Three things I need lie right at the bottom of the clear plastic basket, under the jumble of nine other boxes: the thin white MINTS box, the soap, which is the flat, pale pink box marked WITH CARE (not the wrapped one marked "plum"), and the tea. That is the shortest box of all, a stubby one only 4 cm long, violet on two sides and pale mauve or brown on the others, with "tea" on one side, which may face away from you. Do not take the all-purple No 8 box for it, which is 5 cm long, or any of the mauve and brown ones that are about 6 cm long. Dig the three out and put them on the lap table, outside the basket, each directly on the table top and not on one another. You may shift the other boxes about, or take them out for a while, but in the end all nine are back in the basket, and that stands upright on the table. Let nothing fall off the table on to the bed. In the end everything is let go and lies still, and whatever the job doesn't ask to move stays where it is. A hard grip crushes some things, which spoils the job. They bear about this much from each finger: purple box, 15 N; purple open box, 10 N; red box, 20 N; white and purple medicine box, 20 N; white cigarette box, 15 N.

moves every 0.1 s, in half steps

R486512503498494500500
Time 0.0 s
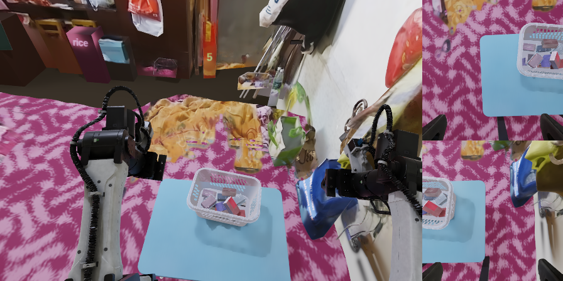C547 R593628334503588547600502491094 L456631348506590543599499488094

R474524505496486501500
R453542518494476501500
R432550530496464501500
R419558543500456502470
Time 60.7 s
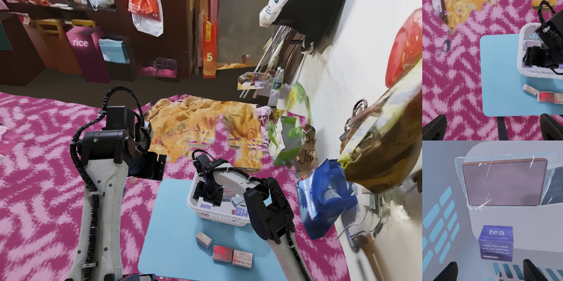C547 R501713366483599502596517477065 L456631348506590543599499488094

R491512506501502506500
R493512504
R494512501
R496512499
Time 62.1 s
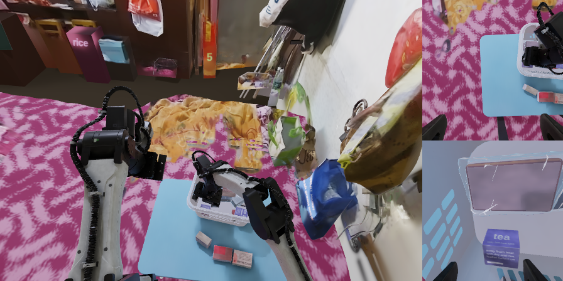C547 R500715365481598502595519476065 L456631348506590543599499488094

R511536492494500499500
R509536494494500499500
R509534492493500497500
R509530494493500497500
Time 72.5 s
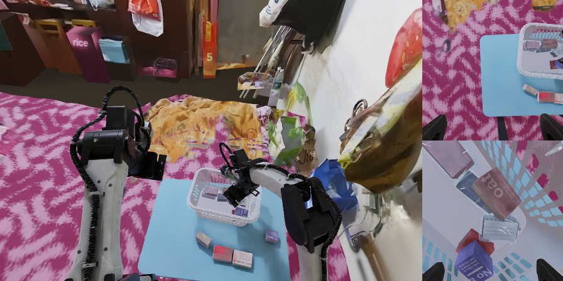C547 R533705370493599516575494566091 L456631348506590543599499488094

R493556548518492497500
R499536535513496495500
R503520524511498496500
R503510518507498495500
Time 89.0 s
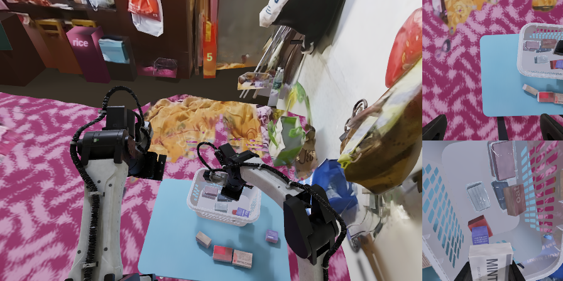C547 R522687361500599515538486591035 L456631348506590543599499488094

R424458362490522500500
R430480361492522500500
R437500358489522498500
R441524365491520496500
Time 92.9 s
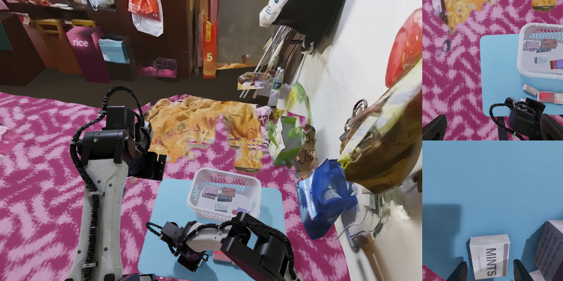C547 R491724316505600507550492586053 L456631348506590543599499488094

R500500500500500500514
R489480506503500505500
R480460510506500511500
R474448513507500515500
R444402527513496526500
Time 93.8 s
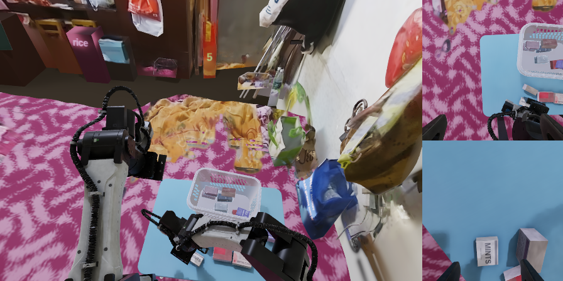C547 R484707322485597517550493586056 L456631348506590543599499488094

R531436586524502560481
R557500572517506546489
R551530563515506536500
R508522549516500531500
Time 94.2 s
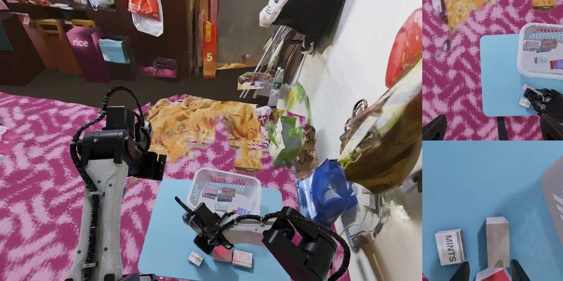C547 R499713329475594521558497581041 L456631348506590543599499488094

R478512543516496529500
R460494536515494526500
R469490527512494518500
R475484519509494515500
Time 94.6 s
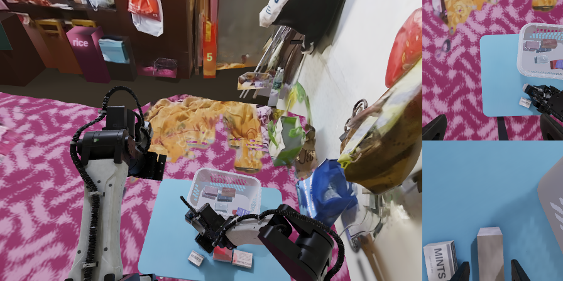C547 R498715332468591525558498581041 L456631348506590543599499488094

R479482516506494511500
R484484513506494509500
R486486513506494509500
R488486513505496507500
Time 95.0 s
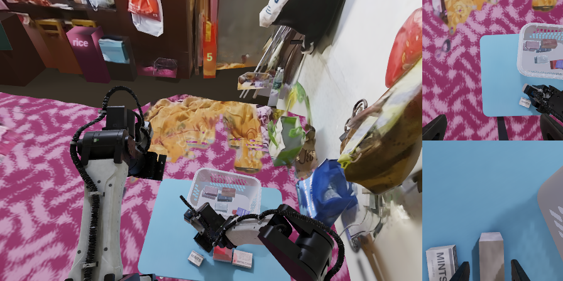C547 R496714333465590526557498582041 L456631348506590543599499488094

R492488510503498505500
R495492507
R497492505
R497494505
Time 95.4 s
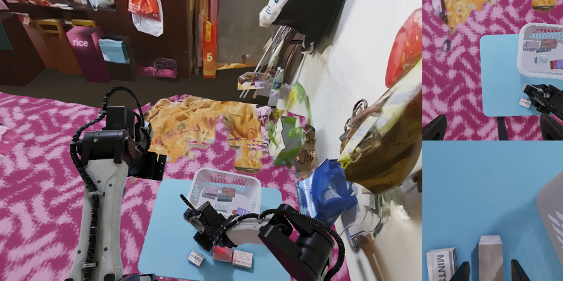C547 R496714334464590526556499583041 L456631348506590543599499488094

R498494502
R498494502
R498494502
R498494502
R498494502
R498494502
R498494502
R498494502
R498494502
R498496502
R504512497498500498500
R509528494493502495500
R514540489490502492500
R517554484487500488500
R515552483488500490500
R513544485490500492500
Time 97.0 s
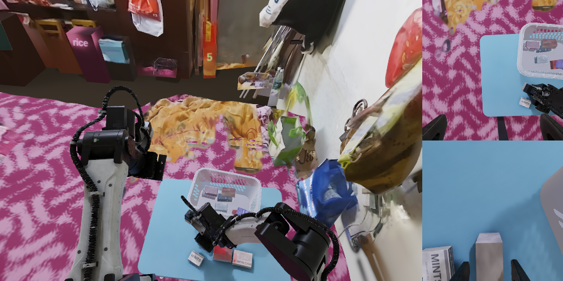C547 R497717333466591524557499582041 L456631348506590543599499488094

R508532488493500493500
R508528490493500493500
R508528490493500493500
R508528490495500495500
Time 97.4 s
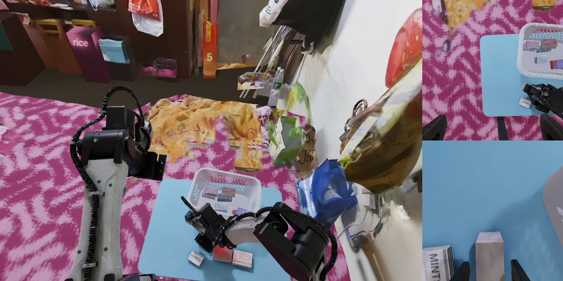C547 R498718332467591523557500582041 L456631348506590543599499488094

R506522491495500495482
R503512495497500496482
R502506498498500498490
R500504498
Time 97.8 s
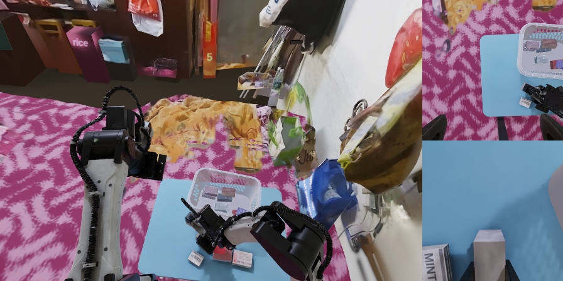C547 R498720332468592522557500582027 L456631348506590543599499488094

R500504498
R500504498
R496490503502500502506
R491474506505500505500
R486458511508500509500
R481440516511500512500
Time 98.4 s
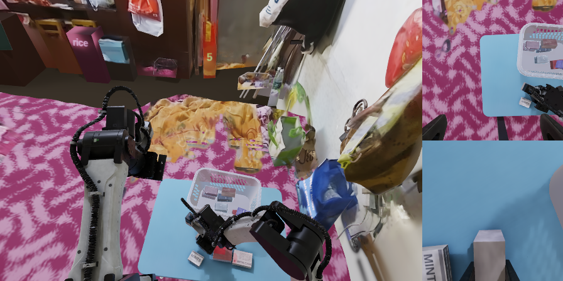C547 R498720332468592522557500582027 L456631348506590543599499488094

R479402518511500512500
R477366519510500510500
R483332516508500509500
R491320506505498505500
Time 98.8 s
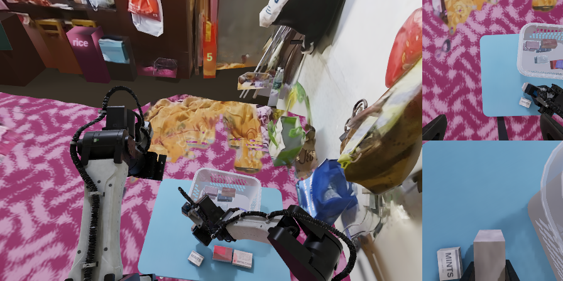C547 R494703336463589527557499582027 L456631348506590543599499488094

R499324484500484502500
R502332469498470498500
R514360489496458499500
R527384515496450501500
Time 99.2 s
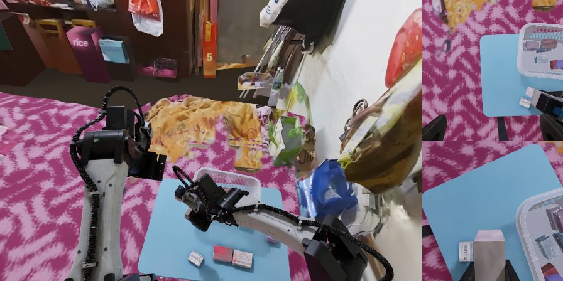C547 R490677338456587523546500589027 L456631348506590543599499488094

R544440546498450502500
R549486560499448504500
R538546560499446504500
R527576562499448506500
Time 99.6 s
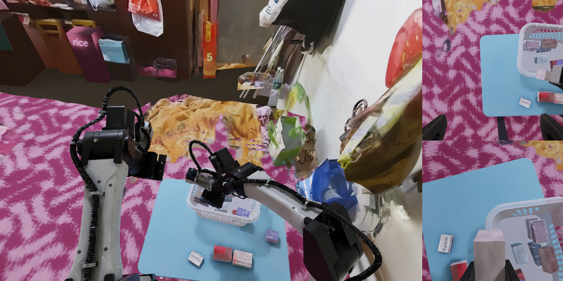C547 R498676352450586514530501595027 L456631348506590543599499488094

R516590560502452512500
R505588566509458516500
R495596566516466519500
R489602565518474519500
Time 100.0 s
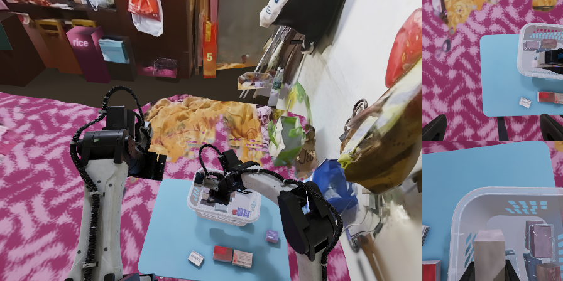C547 R503696361447584503515505599027 L456631348506590543599499488094

R484602554520480517500
R484600544517486515500
R484576532517490513500
R488558521514492511500
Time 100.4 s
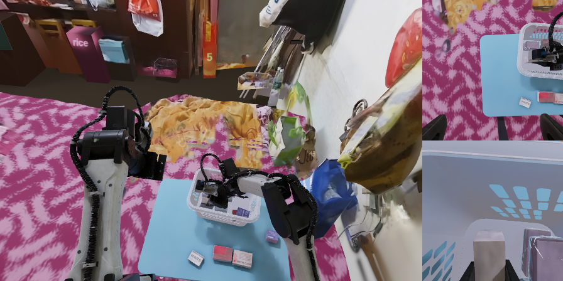C547 R502713367443582504510501600027 L456631348506590543599499488094

R492530510510494510500
R494512501505494507500
R499506494503496505500
R500506492
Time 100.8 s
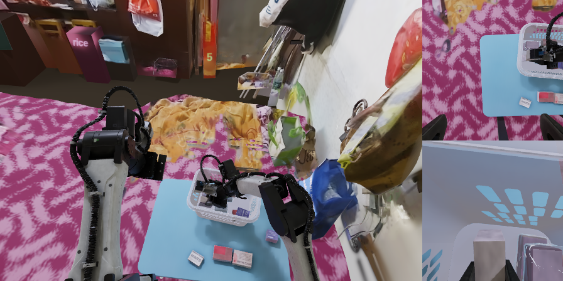C547 R501715369441581507509498600027 L456631348506590543599499488094

R502508489
R502508487
R504506489
R501502496
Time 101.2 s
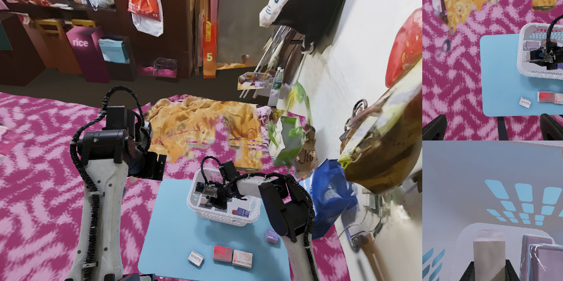C547 R501716368441580506508498600027 L456631348506590543599499488094

hold
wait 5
R503508495498500498500
R504516491493500497500
R504518491493500497500
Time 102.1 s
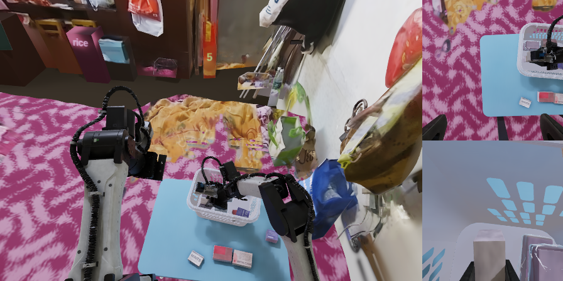C547 R501716368440580506507498600027 L456631348506590543599499488094

R504518491493500497500
R503512493
R503506495
R503506495498500498524
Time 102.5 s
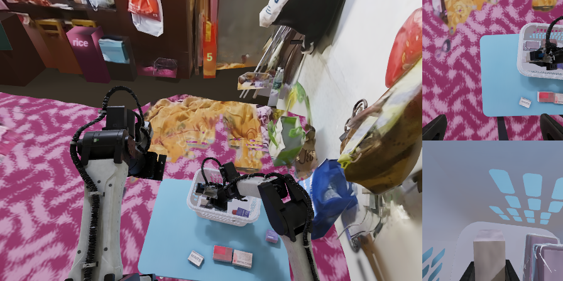C547 R501717367440580505507499600031 L456631348506590543599499488094

R503506495498500498524
R500492500500500500514
R499478504502500502500
R496462509507500503500
R494448513509500504500
R493412516509500504500
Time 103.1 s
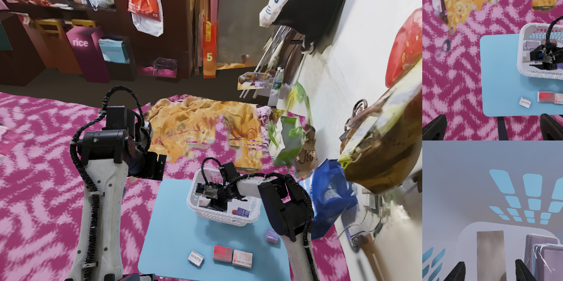C547 R501717367440580505507499600050 L456631348506590543599499488094

R491376518509500504500
R491332524511502504500
R491302534515504503500
R501302506512510498500
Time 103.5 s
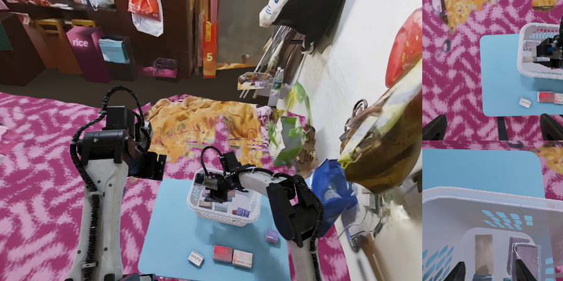C547 R500699370439579508507495600050 L456631348506590543599499488094

R517322472504514491500
R535374418497518482500
R544416383491522477500
R548468352489522476500
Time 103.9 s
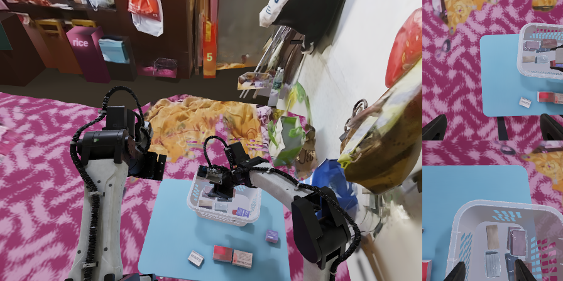C547 R504681360443581512513494599050 L456631348506590543599499488094

R549498344489522474500
R547522358493522475518
R543530377500522478518
R531544400507518484510
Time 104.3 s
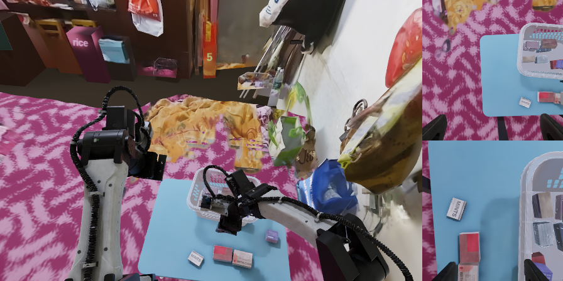C547 R512688332455589505517503599067 L456631348506590543599499488094

R519554419515512491500
R504576458518510497500
R494592489519508502500
R484590522522510506500
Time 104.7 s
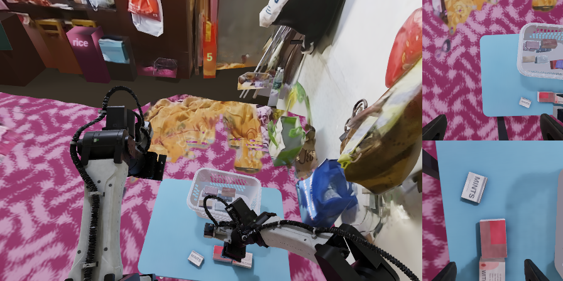C547 R516704319460592504518503598067 L456631348506590543599499488094

R482592530520508506500
R476564535520508506500
R475540538522506508500
R474512536520506508500
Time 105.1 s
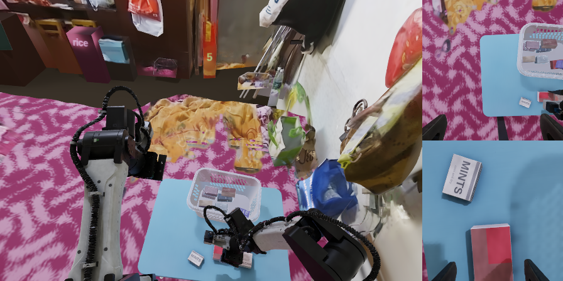C547 R516718320459591507519501598067 L456631348506590543599499488094

R481498528517506505500
R486492521513506502500
R491494516510504500500
R494494511508504498500
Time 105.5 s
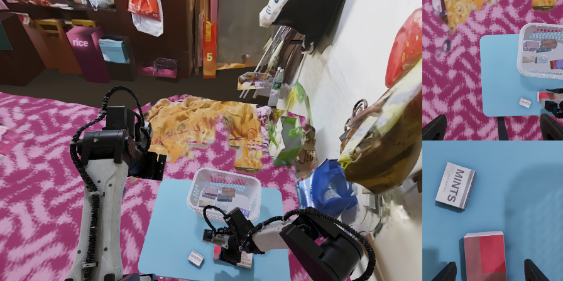C547 R514718322457590510519499598067 L456631348506590543599499488094

R496496511508504498500
R496496509506504499500
R498496509506504499500
R499496506
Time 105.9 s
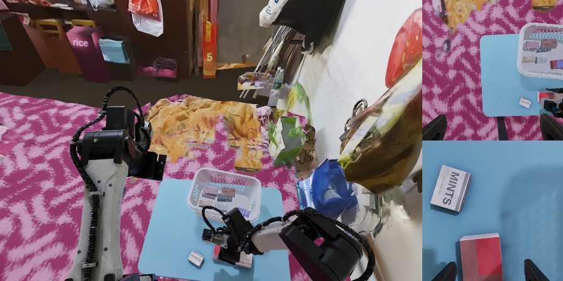C547 R514717323458590513521496598067 L456631348506590543599499488094

R500498502
R500498500
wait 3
R505512493495500497500
R509528486490500492500
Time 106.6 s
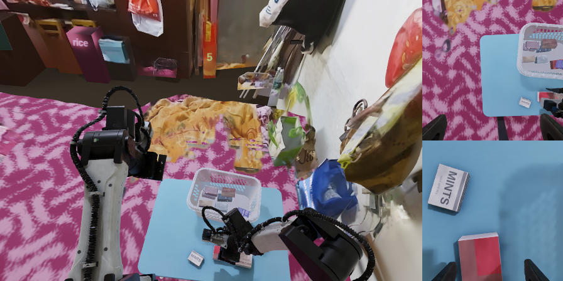C547 R514718323459590513521495598067 L456631348506590543599499488094

R517540480488500490500
R522552475483500487500
R517540480488500490500
R510524488493500493500
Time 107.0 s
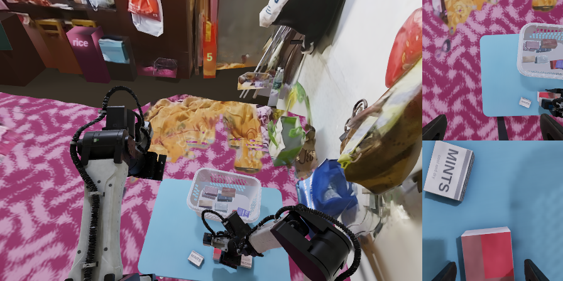C547 R516723320463592508521500598067 L456631348506590543599499488094

R507514495495500497500
R505512495
R505510495
R505510495
R505510495495500497466
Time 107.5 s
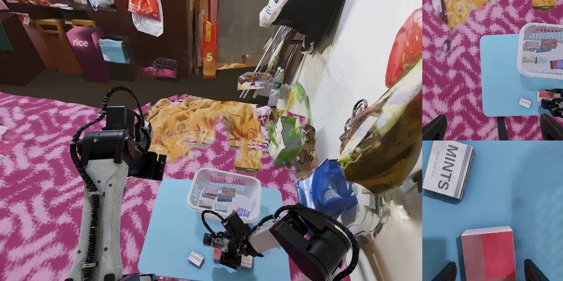C547 R516724320464593508521500598059 L456631348506590543599499488094

R504508497498500498466
R502504498498500498481
R502502498498500498494
R502502498498500498494
R502502498498500498494
R495488507502500502504
R489474514507500505500
R482458522512500510500
R477440529517500513500
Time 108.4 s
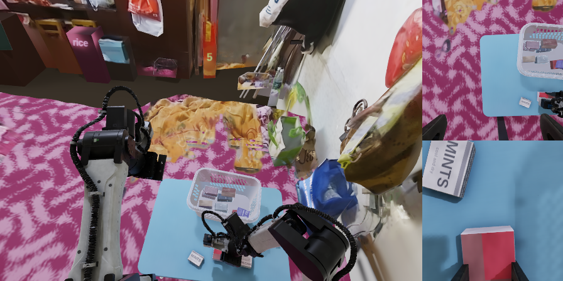C547 R516724320463593508521500598039 L456631348506590543599499488094

R477406529514496511500
R480380522512494508500
R486354523507490505500
R496342519504486501500
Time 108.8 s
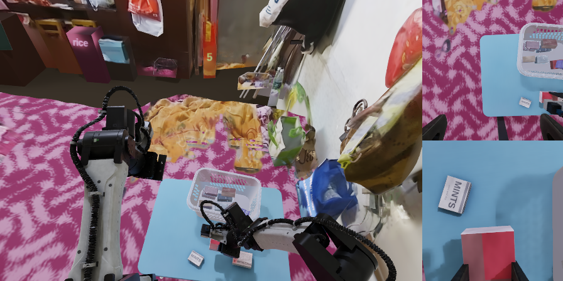C547 R512707325459590513520494598039 L456631348506590543599499488094

R508344519499482496500
R520350517493478493500
R529364525488474490500
R532372530486470489500
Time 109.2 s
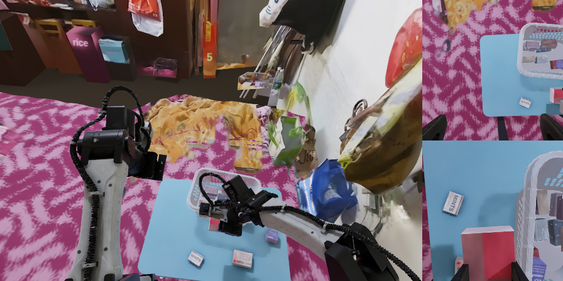C547 R512683334459590513513492599039 L456631348506590543599499488094

R536402548484466489500
R536436560479466488500
R536496570479468488500
R531530575482470491500
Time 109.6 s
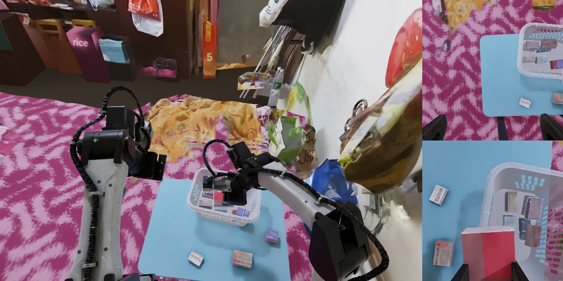C547 R516675351464593505502496600039 L456631348506590543599499488094

R521570567489474496500
R511590565494478501500
R503606555499482506500
R492612561508486511500
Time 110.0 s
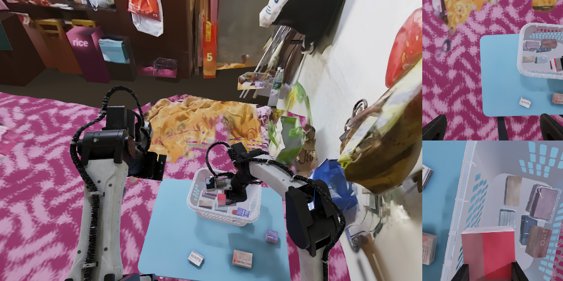C547 R519693359468595494495505600039 L456631348506590543599499488094

R487604556513490512500
R488602543513492512500
R491586524510494510500
R493570516508496511500
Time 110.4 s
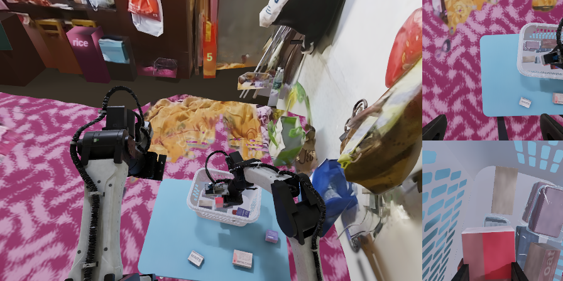C547 R518710364467594496493502600039 L456631348506590543599499488094

R494536513508496509500
R494512513506496509500
R496500509504496509500
R499500504502496508500
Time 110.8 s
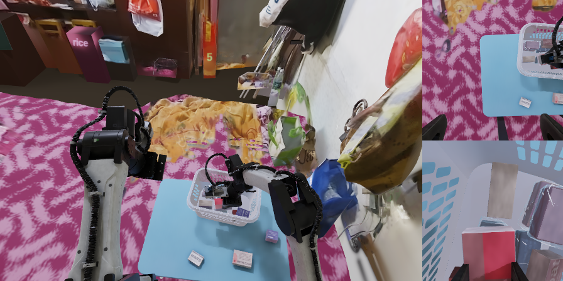C547 R518713365466594498492499600039 L456631348506590543599499488094

R498500502502496508500
R500500500501496506500
hold
R501502496
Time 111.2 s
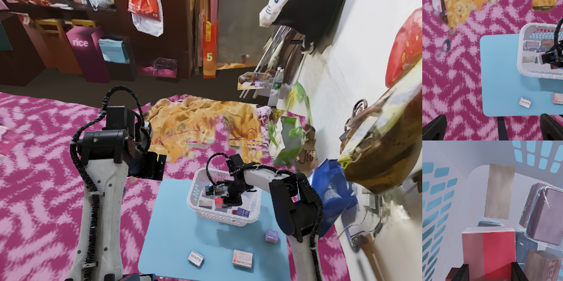C547 R518713366464593499491498600039 L456631348506590543599499488094

R499502496
hold
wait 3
R506500499
R510500498498502498500
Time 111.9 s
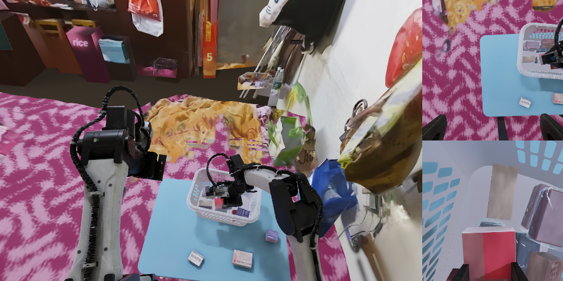C547 R518713365463593498491499600039 L456631348506590543599499488094

R511512494494502499500
R510524490491500498500
R506524491493500497500
R504520491493500497500
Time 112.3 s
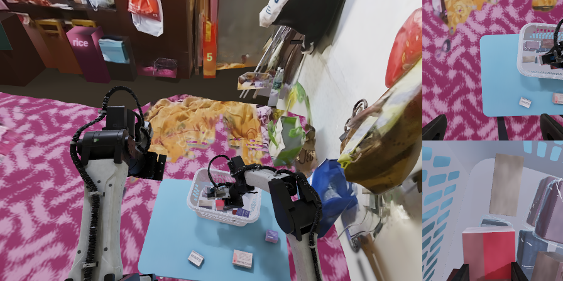C547 R519716365464593496491501600039 L456631348506590543599499488094

R501508496
hold
R500502498500500500532
R500502498498500498532
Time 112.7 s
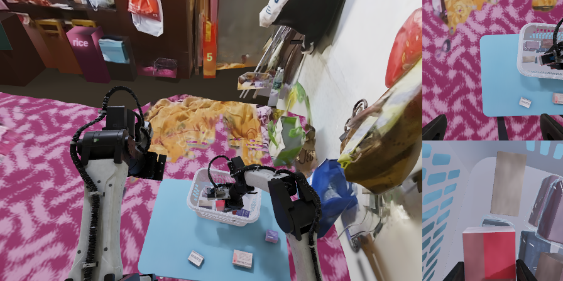C547 R519716364464593495491502600060 L456631348506590543599499488094

R498488502502500500519
R496474509506500501500
R494460513509500502500
R493446518513500504500
R492410520513500504500
R491376524513500504500
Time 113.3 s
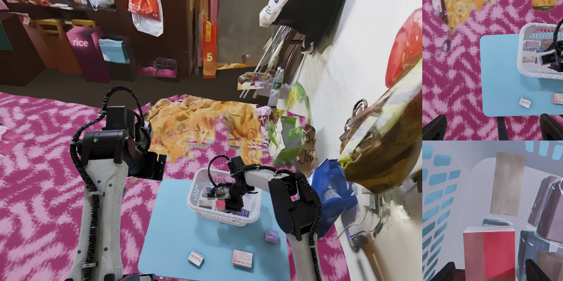C547 R519715365464593496491501600069 L456631348506590543599499488094

R492344522513500504500
R493328518511500504500
R499348504507500503500
R502374491
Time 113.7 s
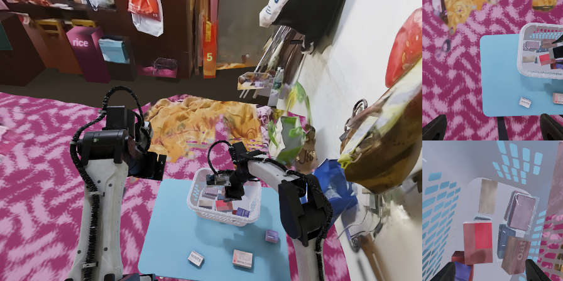C547 R518696369462593501491496600069 L456631348506590543599499488094

R505414485
R506438487
R503446493
R500446500506500501500
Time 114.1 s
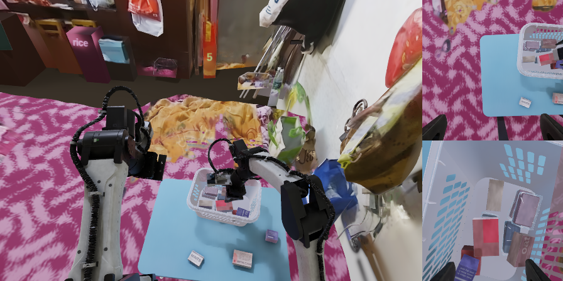C547 R518694366463593497491500600069 L456631348506590543599499488094

R499446504509500502500
R497444507511500502500
R497450507511500502500
R499464506507500503500
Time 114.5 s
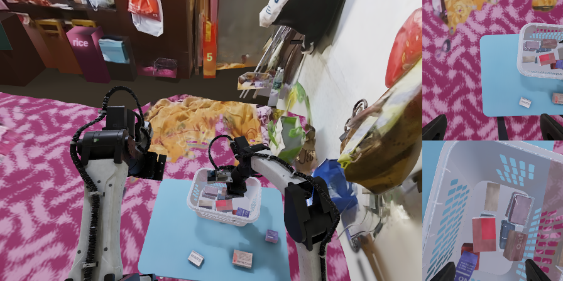C547 R518688367462593500491496600069 L456631348506590543599499488094

R500486502
R502506498
R502510498
R502510498
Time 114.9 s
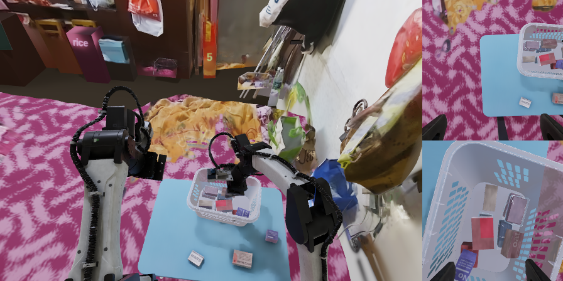C547 R518686367462592501491495600069 L456631348506590543599499488094

R500510500
R500510500
R500510500
R500510500
R500508500
R500508500
R500508500
R500508500
R500508500
R500508500
R500508500
R500506500
R500504500
hold
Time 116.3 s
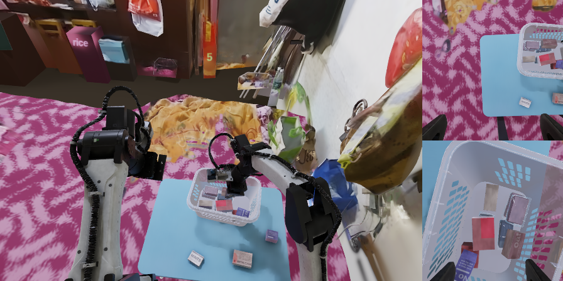C547 R518687367462593500491496600069 L456631348506590543599499488094

hold
hold
hold
